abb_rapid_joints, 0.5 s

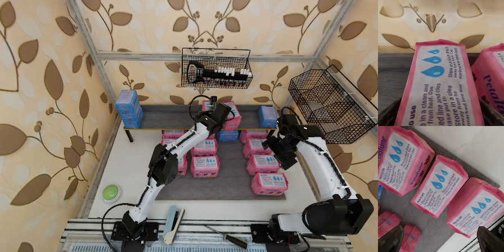R joints 1 80 82 -80 3 59, 270 -310 203, 19 -4 -98, -84 -53 -15, 92. L joints -42 134 130 -35 -37 -25, 519 -40 217, 86 1 -50, 1 -100 -1, 92. Camera -123 69 882, 64 1 -77, 1 -100 0
T_ROB_R: MoveAbsJ [1.0,80.4,82.2,-80.1,2.8,59.2], vmax, fine, tool0;
T_ROB_R: g_MoveTo 92.1;
T_ROB_L: MoveAbsJ [-42.5,133.7,129.9,-34.7,-36.6,-25.4], vmax, fine, tool0;
T_ROB_L: g_MoveTo 92.0;

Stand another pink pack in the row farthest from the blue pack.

T_ROB_R: g_MoveTo 92.3;
T_ROB_L: MoveAbsJ [-42.4,133.7,129.9,-34.3,-36.2,-25.0], vmax, fine, tool0;
T_ROB_L: g_MoveTo 26.0;
